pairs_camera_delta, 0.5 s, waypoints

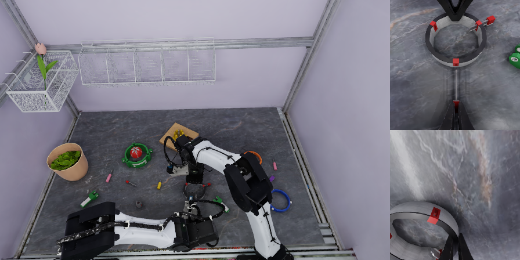R 2 214 942, 0 63 78, 12 -77 63, 7. L -15 327 847, 8 -5 100, 99 10 -8, 7. Camera 888, -1 -63 -78

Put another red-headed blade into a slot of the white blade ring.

R: grip=-7 | L: position x=+3 y=-8 z=+4 rotation rx=+0.5 ry=+0.4 rz=-0.3 grip=-7
